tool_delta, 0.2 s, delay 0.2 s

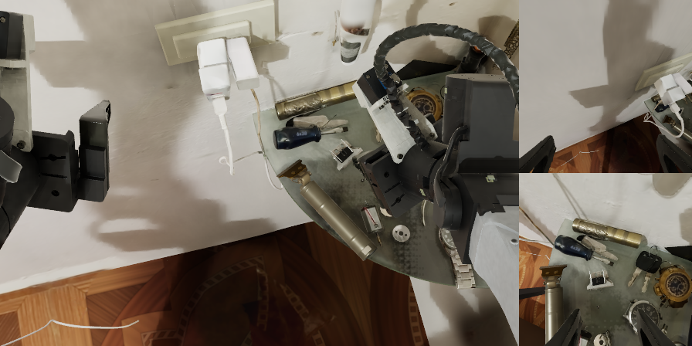R 135 731 294, -33 79 52, 83 -2 55, 52. L -173 512 245, 10 57 82, 99 3 -14, 93. Camera 807, 0 94 34, 100 0 0

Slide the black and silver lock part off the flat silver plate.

R507498531509509484499
